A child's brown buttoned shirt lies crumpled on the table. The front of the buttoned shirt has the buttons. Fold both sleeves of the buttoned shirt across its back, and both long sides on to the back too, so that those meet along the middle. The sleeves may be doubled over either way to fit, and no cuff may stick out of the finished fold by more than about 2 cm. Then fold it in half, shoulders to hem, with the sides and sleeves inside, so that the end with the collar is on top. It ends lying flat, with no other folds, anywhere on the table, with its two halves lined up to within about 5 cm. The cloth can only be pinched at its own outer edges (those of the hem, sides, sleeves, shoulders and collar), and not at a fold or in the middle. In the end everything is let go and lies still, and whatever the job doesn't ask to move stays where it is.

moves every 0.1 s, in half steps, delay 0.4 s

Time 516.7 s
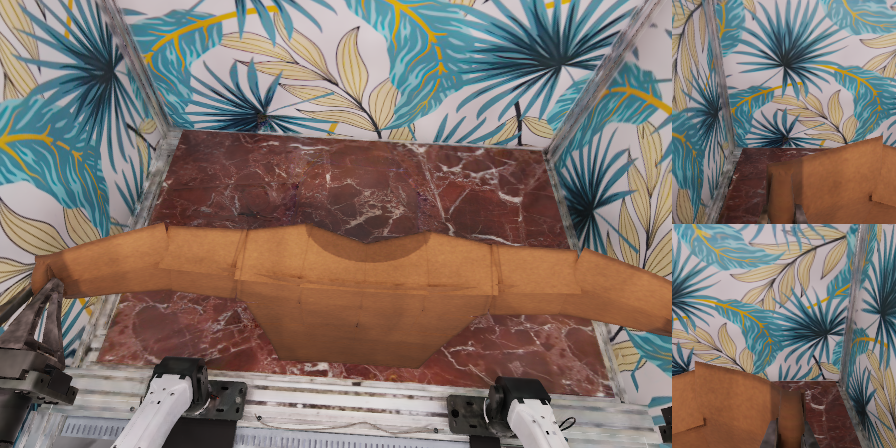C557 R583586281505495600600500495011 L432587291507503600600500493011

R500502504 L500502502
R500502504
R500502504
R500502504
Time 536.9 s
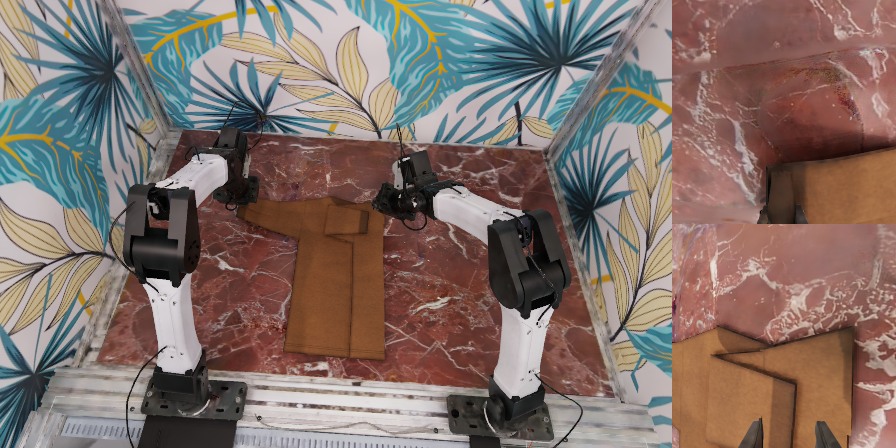C557 R529705398459579546588547499029 L443709404501595532600502493011

R510442495516472493500 L549408478500496478490
R512442495517468491500 L561400478500496474490
R514442495517466491500 L571392481502496472490
R516442495517466489500 L575390483504496470490
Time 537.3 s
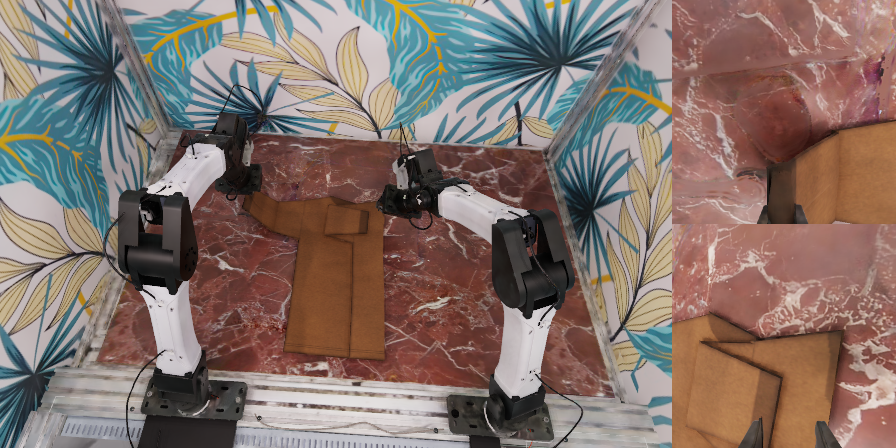C557 R532705397459580544591541510029 L449697404510594534599492493011

R514442493517466489500 L575394481502496470490
R505446492514474493500 L553416480500496476490
R507446489514474493500 L555420480500496476490
R509446489516472493500 L559422482500496476490
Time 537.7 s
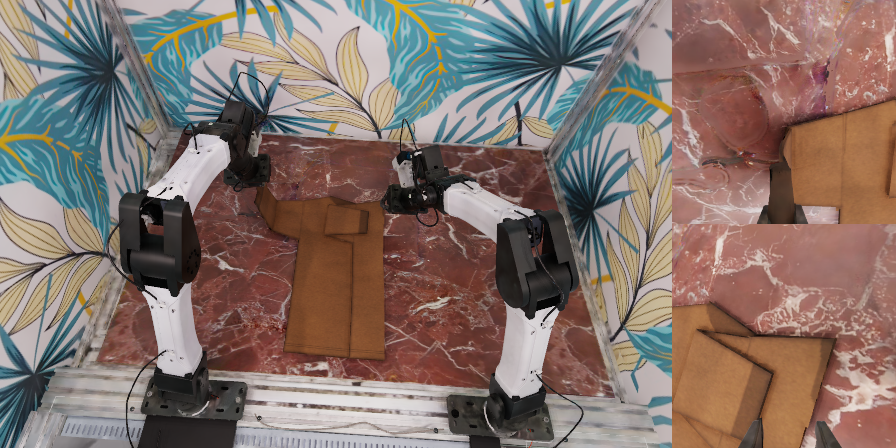C557 R535703398458580543591534524029 L458689403519593532598482494011

R513444491517468491500 L571414483500496472490
R510446493514474495500 L557426486500498478490
R507446491514474495500 L561444486499498480490
R507446489514472495500 L567460485495496482490
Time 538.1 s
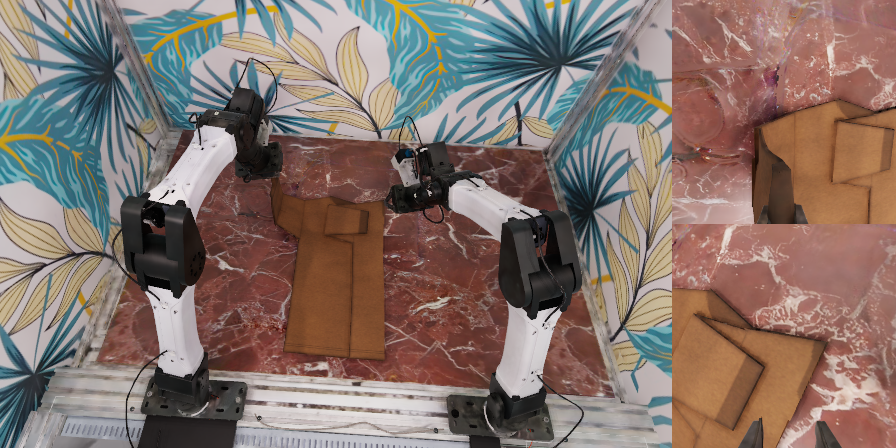C557 R537702398458580542589527538029 L468680402529590532596471495011

R511448487516468493500 L581464486495496482490
R513444489517466491505 L593468487497498482490
R513442491517466491505 L593474487497498482490
R511442489517464491500 L592476491497496482490
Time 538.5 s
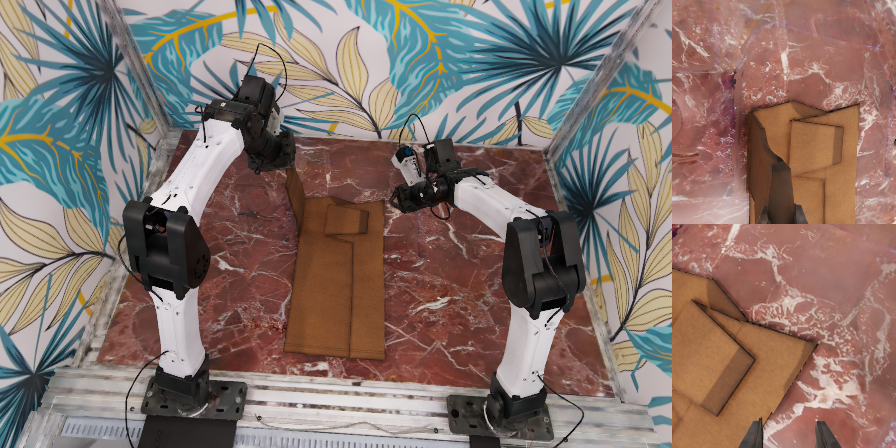C557 R540700398458581541585519549029 L478670401537586534592462494011

R505448488514472495500 L562478500499494486490
R507450485514472495500 L564484501499494488490
R509450485514472495500 L568490503501494490490
R511446485514468493500 L583494506503496490490
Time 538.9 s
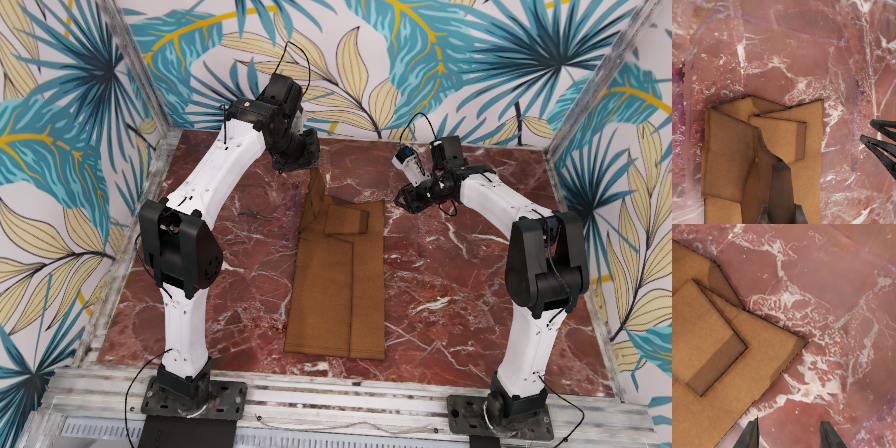C557 R544698399457581540578510562034 L492668399543584532590456494011

R513442487516466493500 L592504503503496492490
R513442487518464493500 L591508505506496494490
R511448483515464491500 L581510510506494496490
R515450481517460489500 L573518513507492489490
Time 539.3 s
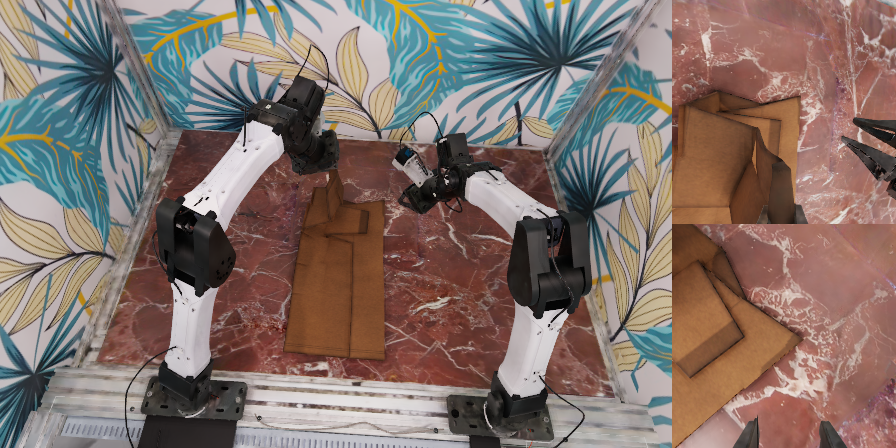C557 R546697399457581539569502572034 L503668397546583530588453496011

R517446481519456489500 L567528513507492483490
R521446480521452486500 L551542512506492475490
R523446480521450486500 L543552513506492471490
R511452479515460491500 L525542516507494459490
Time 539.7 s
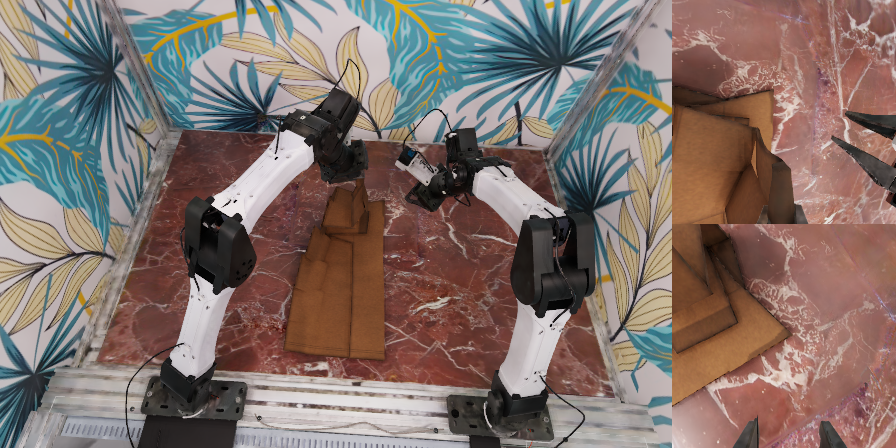C557 R550695399457581539557492582034 L518674395548583528587452495011

R498460478508474497500 L516508521514496449490
R490468475502484502500 L492476527517496437490
R490472477498490506500 L471452536519496430490
R490470479498494506500 L457448539522498440490
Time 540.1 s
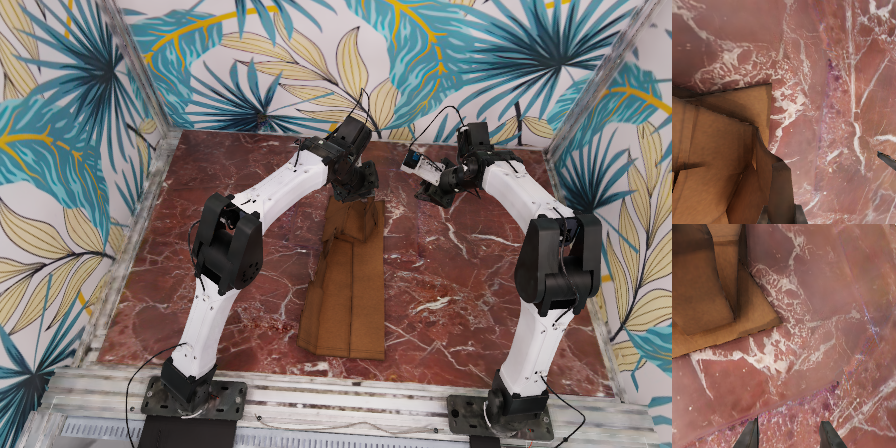C557 R555691400456581538538478590034 L524691394550583525586449500011

R488470479497496508500 L461448537523500454490
R491470483498498506500 L480444526524504468490
R493472488 L487452519521506482490
R496482496 L491456513520508495490
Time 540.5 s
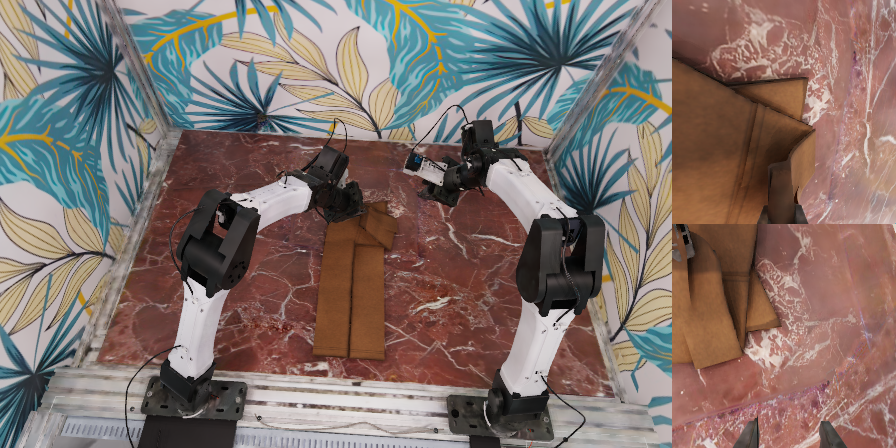C557 R555691400456582537531475592034 L518704393564573525574433506011

R498496500 L485464511518506501490
R502506500 L484470507516506501490
R502510500 L484478507515504513490
R502508500 L486484507514502521490
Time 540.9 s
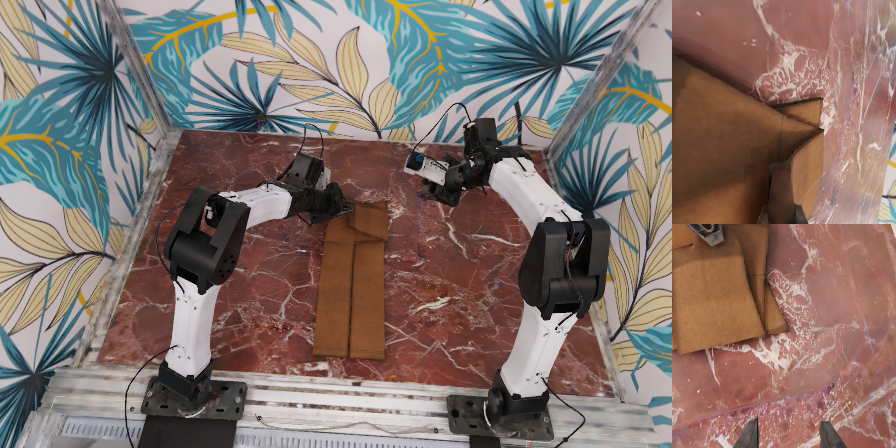C557 R554687398453581536530476592034 L512706396570565529567426506011

R500508500 L489486509512502527490
R502508500 L493478513512502521490
R502508500 L497480512512502521490
R502508500 L497492508510502525490
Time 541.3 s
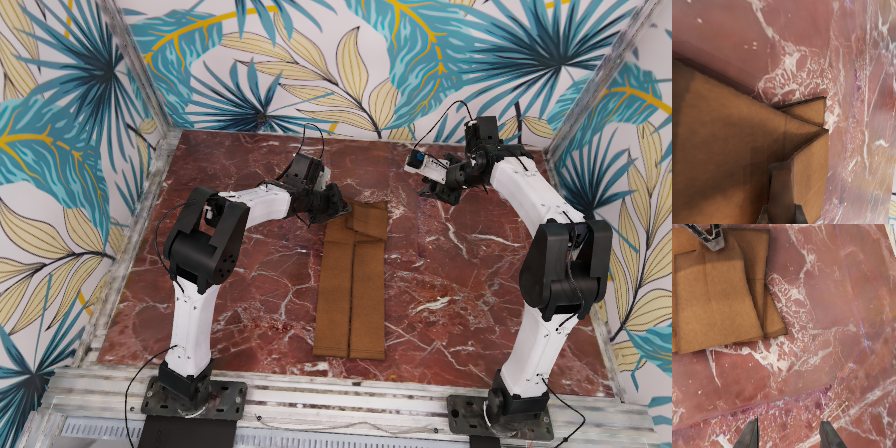C557 R554686398452580536530476592034 L511708396568567529570428502011

R500508500 L494502506508502529490
R500508500 L494502506508502527490
R500508500 L492504507505500520490
R502508500 L490504505503500514490
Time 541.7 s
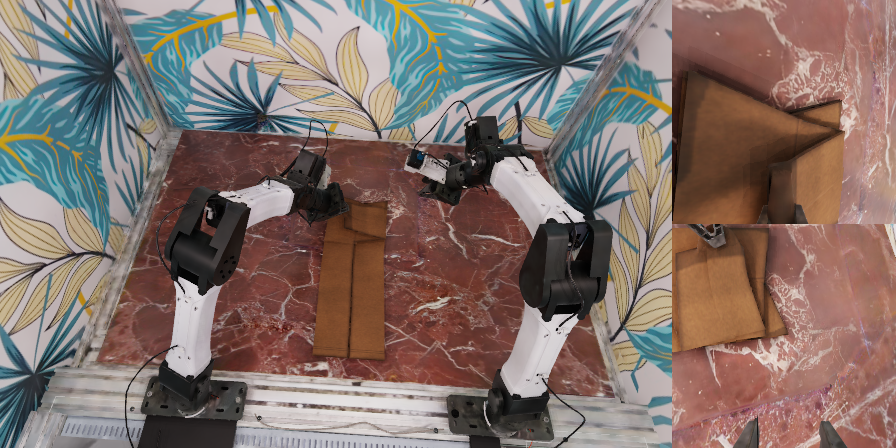C557 R554686398452580536530476592034 L509708397561573531577436499011

R502508500 L492498507503500508490
R502508500 L497492508
R500508500 L499488510
R500508500 L501490510
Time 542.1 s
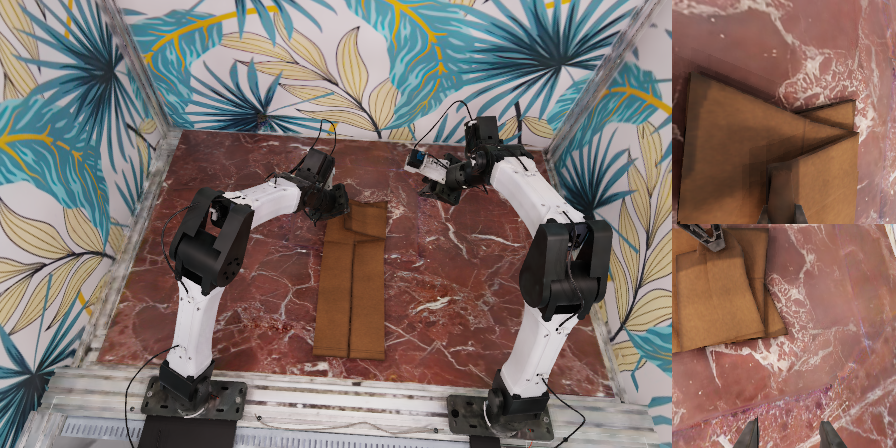C557 R554686398452580536530476592034 L509709397553579532583445497011

R500508500 L500494506
R502508500
R502506500
R502504502
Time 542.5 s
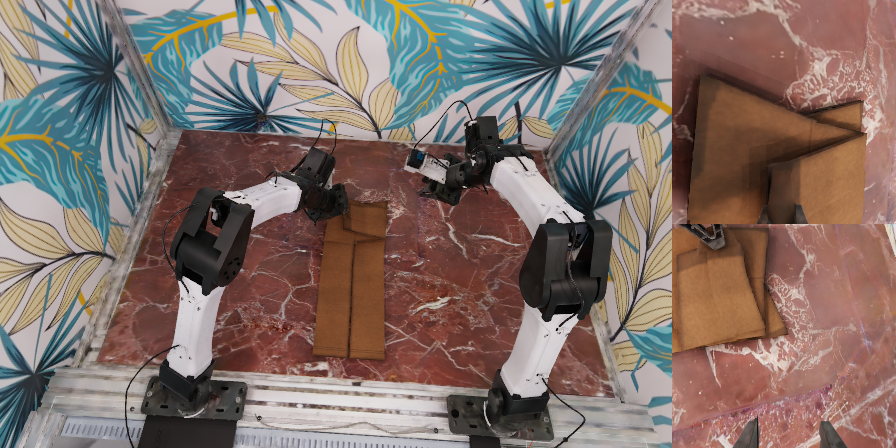C557 R554686398452580536530476592034 L509709397551580532585447497011

R500504502
hold
hold
R502504502
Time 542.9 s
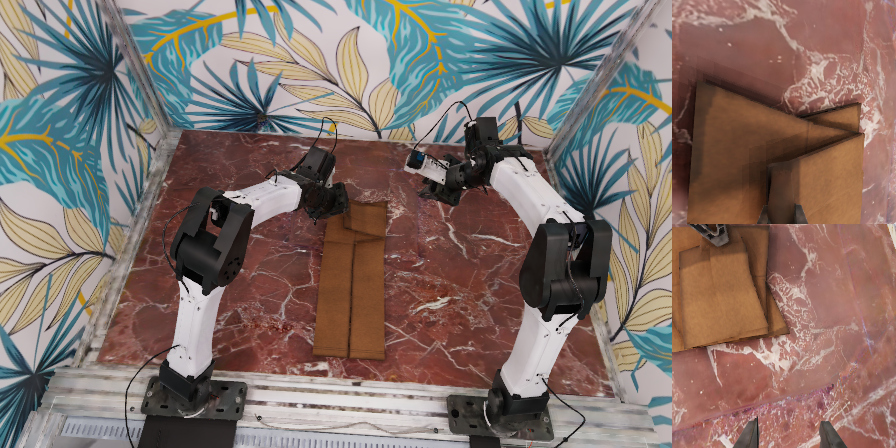C557 R554686397453580536530476592034 L509708398551580532585448496011

hold
hold
hold
hold
hold
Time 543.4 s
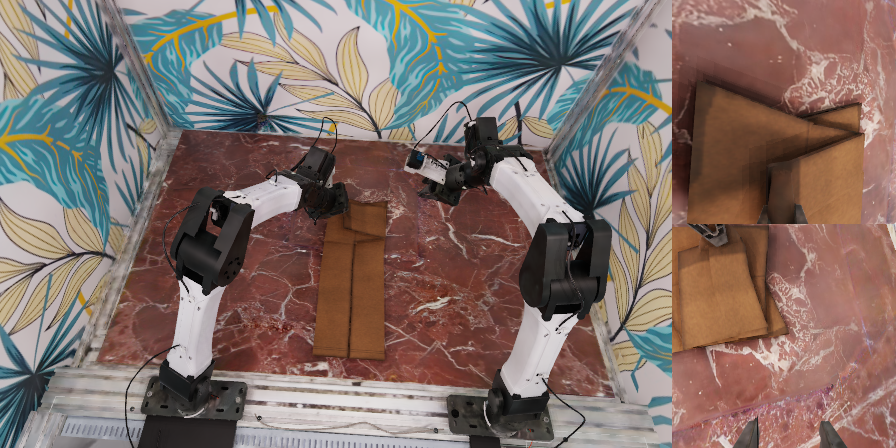C557 R554686398453580536530476592034 L509708398551580532585448496011

hold
hold
hold
L500500500500500500519
L500500500500500500519
L500500500500500500516
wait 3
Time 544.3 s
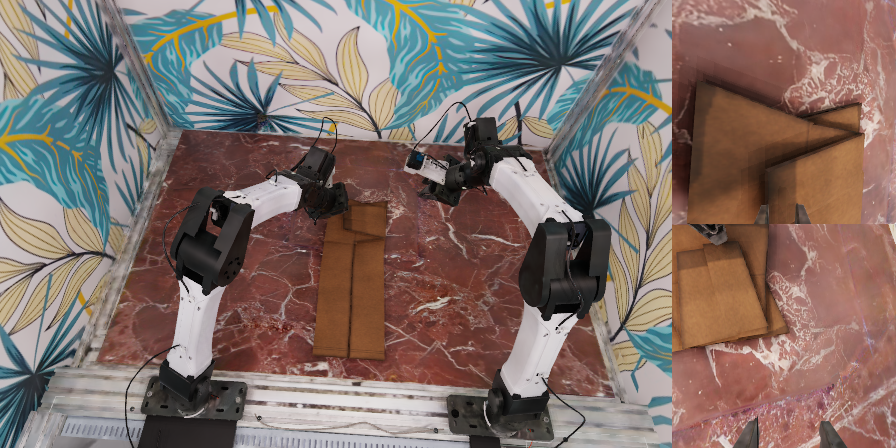C557 R554687398453580536530477592034 L509708398551580532585448496021

hold
hold
hold
hold
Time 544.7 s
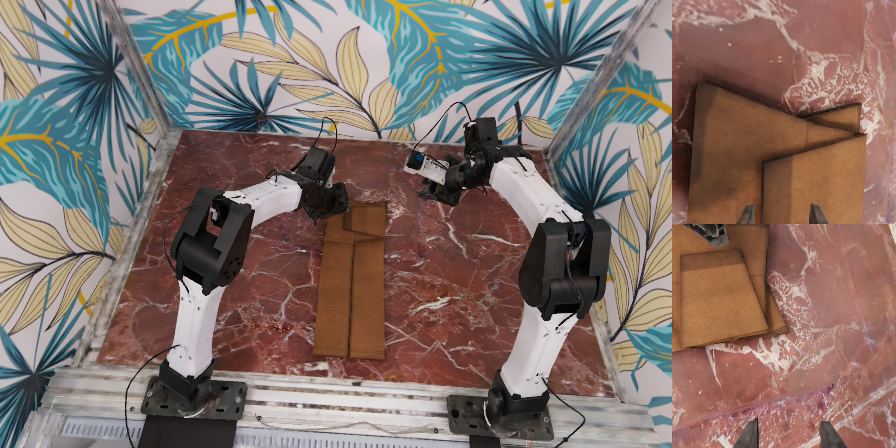C557 R554687398453580536530476592034 L509708398551580532585448496029

hold
L486474501
L472446500
L472436498
L451426494506504506511
L437414487515510511511
L441418482517512511505
R473508510 L430432477519514517514
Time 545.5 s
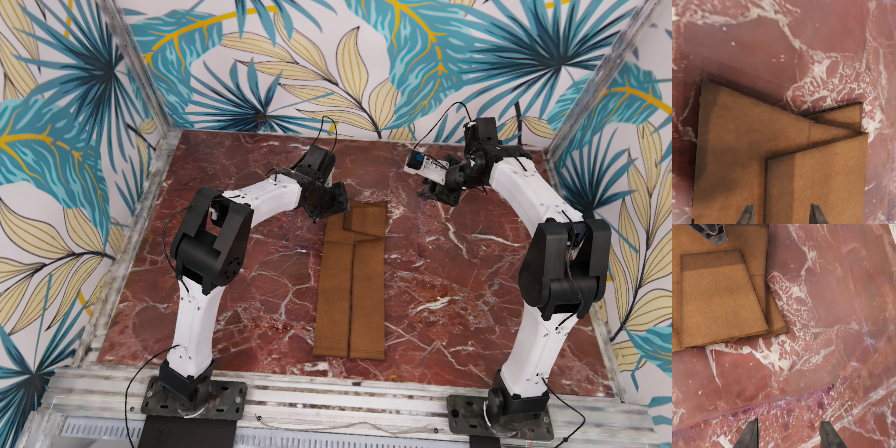C557 R554687398453580536530476592034 L508708398550581531586449497029

R445516520 L421460468516516523514
R426524529 L413478460514516529507
R412524536 L409478462514518531514
R417518542504504502500 L409470462516518533514
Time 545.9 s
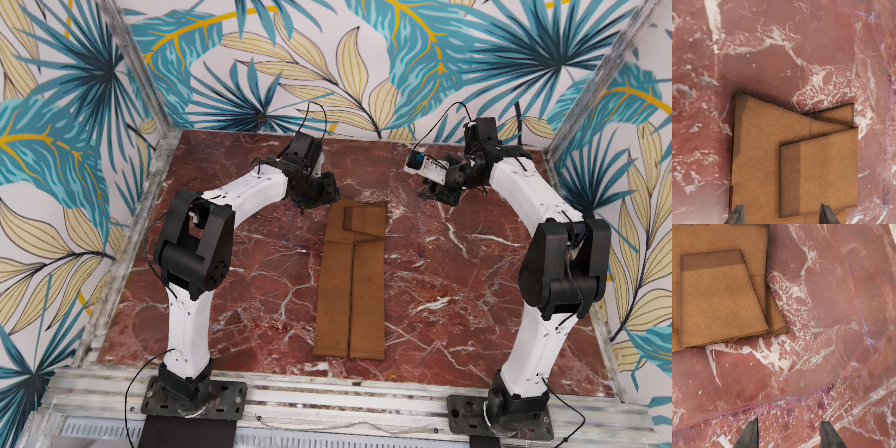C557 R554687398453581536530476592034 L500697398548580535587452492043

R423512546506506502500 L411466466518520533507
R425510546506508502500 L411466464516520533514
R423510546504508502500 L411470462514520533514
R427510541504508502500 L415476464512518531507
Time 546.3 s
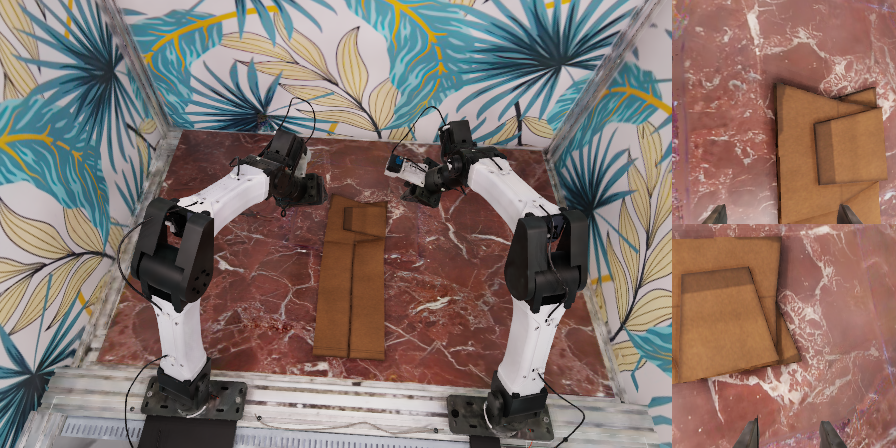C557 R543693400453582533527478594034 L488694395541583537591463483063

R446506532504508504500 L435484467508516525500
R456504527502506504500 L446488470506514524514
R464500527504506502500 L452490469503512520514
R462498529504506502500 L452490469503510518508
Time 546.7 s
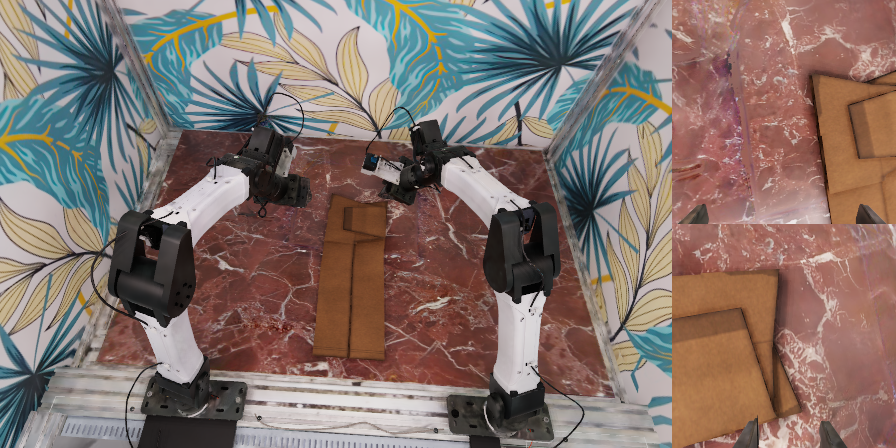C557 R531697405453582534528477593034 L476689392532585542593478472081

R463500519 L454488471503508516500
R467500514 L462488475503508514500
R473498514 L468492476503506512500
R479498512 L472494474501506512500
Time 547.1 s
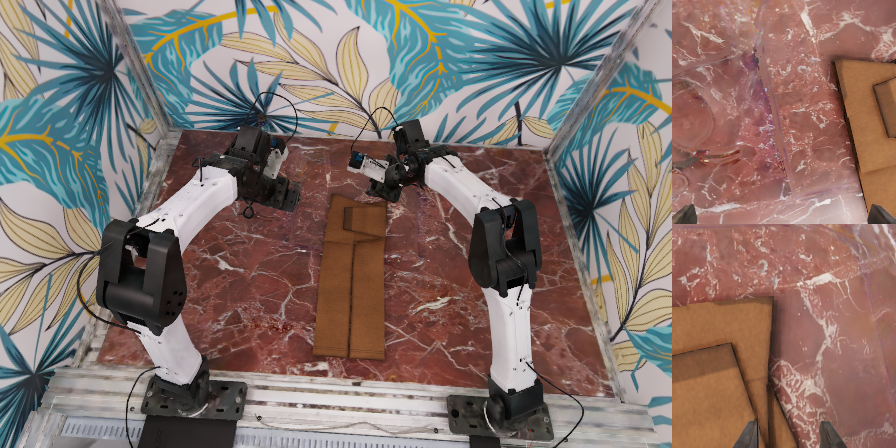C557 R524699409453581535529477593034 L469687390527586542593488465093

R479500512 L472494476501504510500
R478500508 L472492476501504510500
R478502506 L472492478503504508500
R484500503 L478494478500502506500
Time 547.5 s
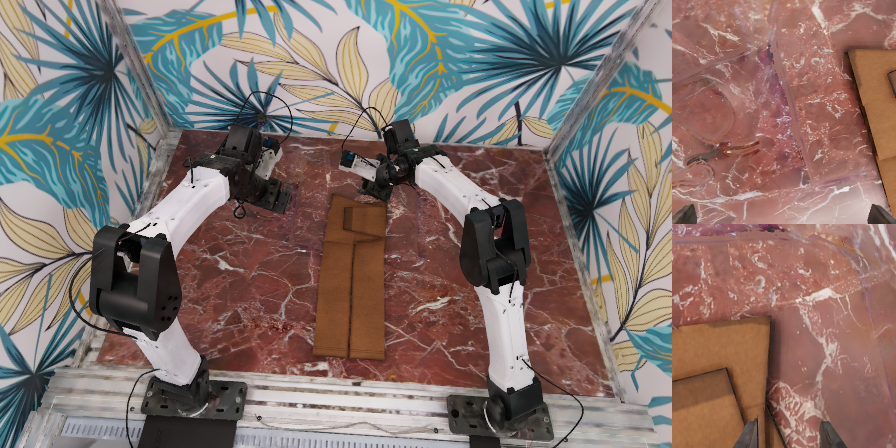C557 R519700411453581536530476592034 L464686389524587543592494462093

R488498501 L482496479
R492496503 L487496481
R494494502 L489496483
R494494502 L489496483
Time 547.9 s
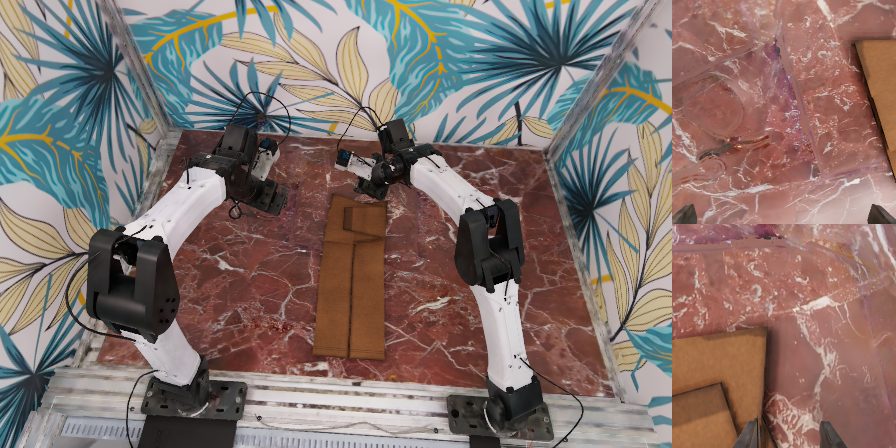C557 R517701412454581536530476592034 L462685389522587543592497460093

R494494502 L489496483
R494496500 L491496485
R494498498 L493496490
L498500496
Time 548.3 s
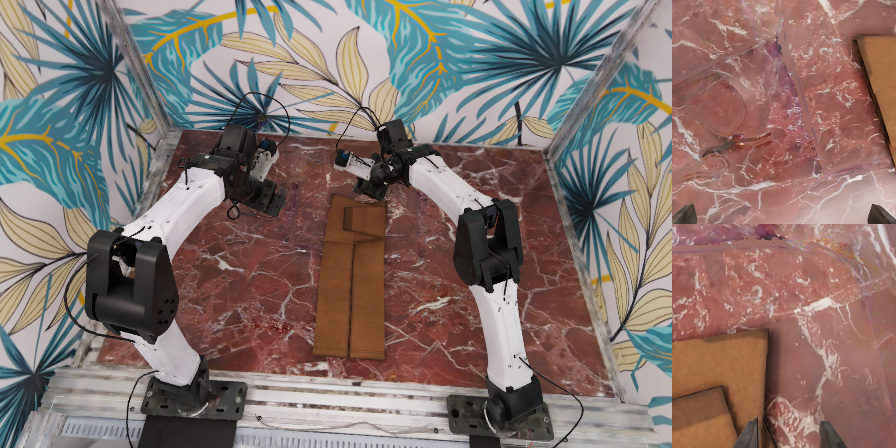C557 R517701412454581536530476592034 L461685388521588543591498459093

L498504498
L500504498
hold
hold
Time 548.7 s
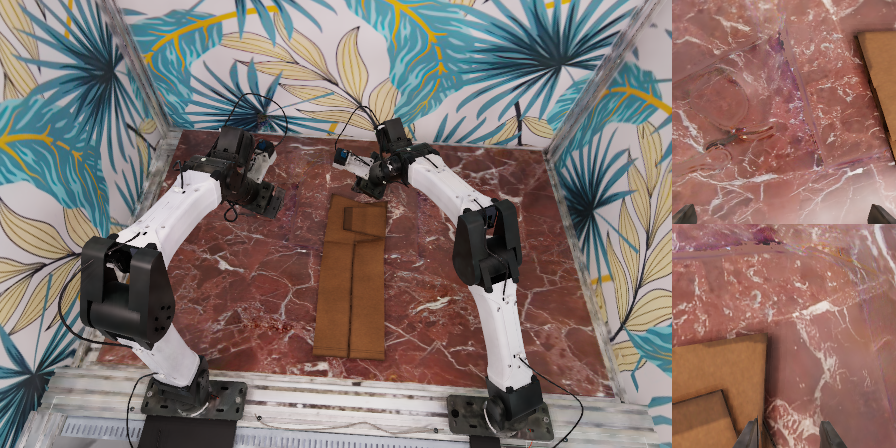C557 R516701412454581536531476592034 L460684386521588544591499460093

hold
R472510504500496500500
R450516506500494500500
R444520504500492500500
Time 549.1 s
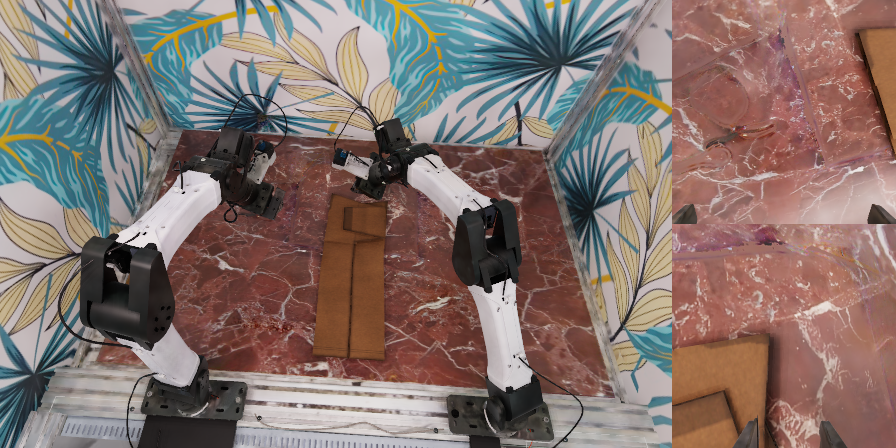C557 R516701412454581536531476592034 L460685386520588543591499460093

R459536493498494500500
R481540491
R496538498
R502532502
R504534504
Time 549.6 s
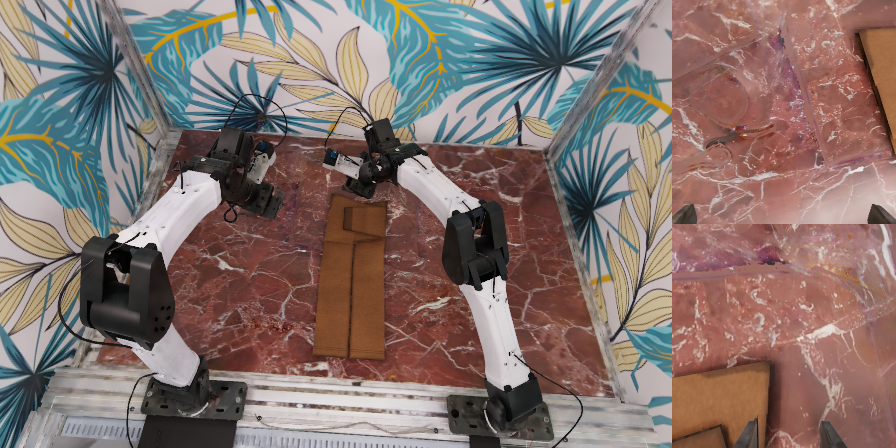C557 R509703414452580536528476593034 L460685386520588543591499460093

R504534502
R504536502
R504534502
R504532502
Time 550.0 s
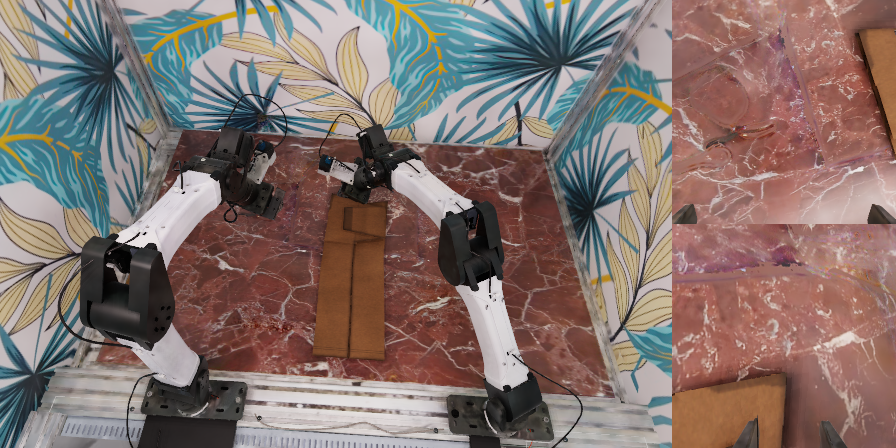C557 R507706413452581535527476593034 L460685386520588543591499460093

R504532500
R506534500
R506530500
R506526502
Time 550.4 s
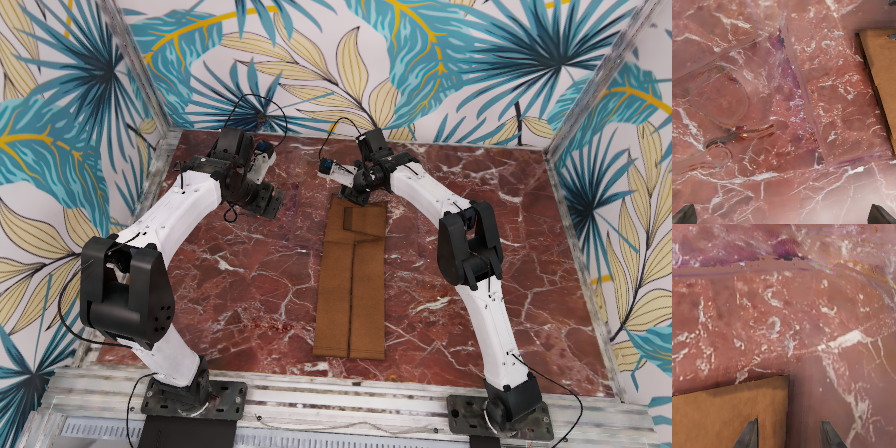C557 R507709413452580535527476593034 L460685386520588543591499460093

R506520500
R506518500
R506518500
R506516500
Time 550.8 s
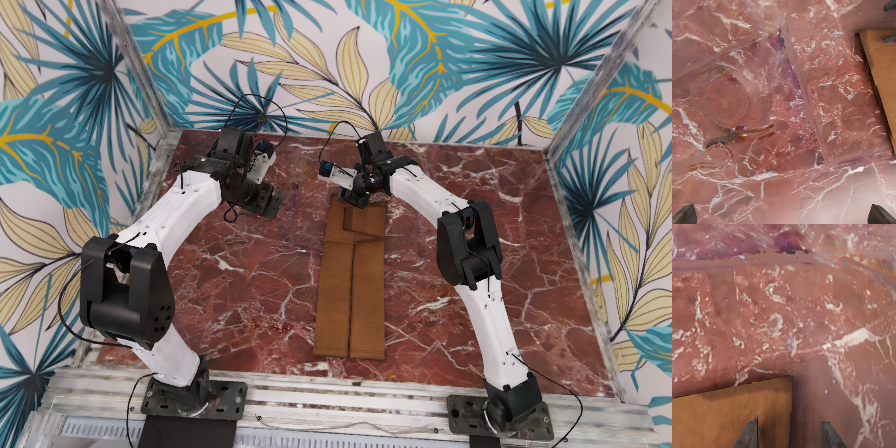C557 R507712413452580535527476593034 L460685386520588543591499460093

R506514500500502498485
R504508500500500500485
R504506500500500500492
hold
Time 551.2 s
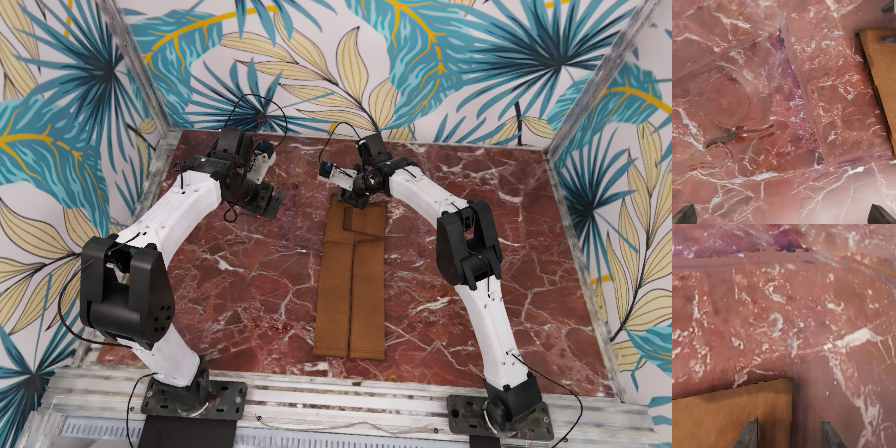C557 R507713413452580535527476593034 L460685386520588543591499460093

hold
hold
R500500496498500498493
R500500496498500498493
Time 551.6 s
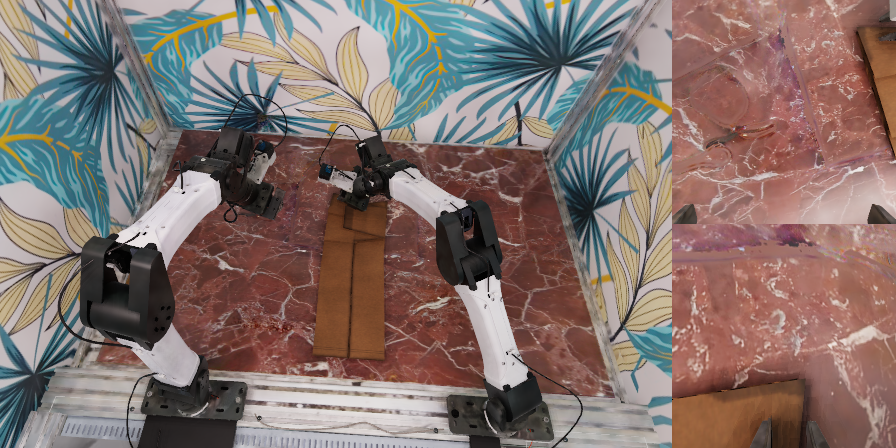C557 R507714413452580535528476593020 L460685386520588543591499460093

hold
hold
hold
hold
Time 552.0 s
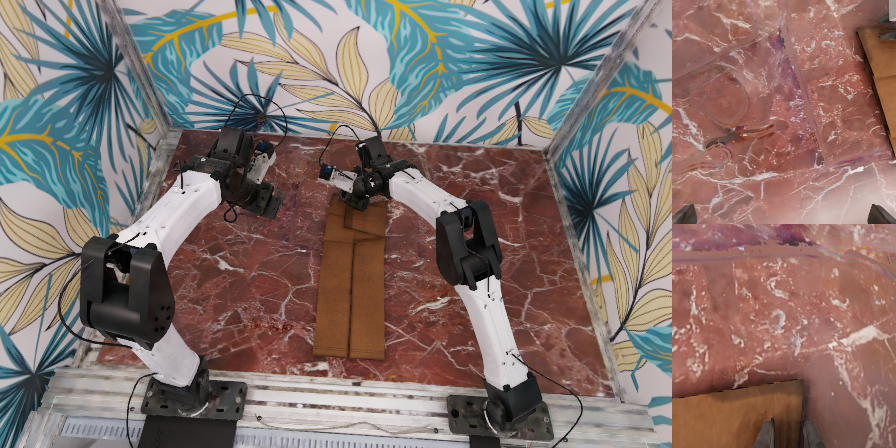C557 R507714413452580535528476593015 L460685386520588543591499460093

R500496500500500500495
R500496502500500500495
R500496502
R498494504
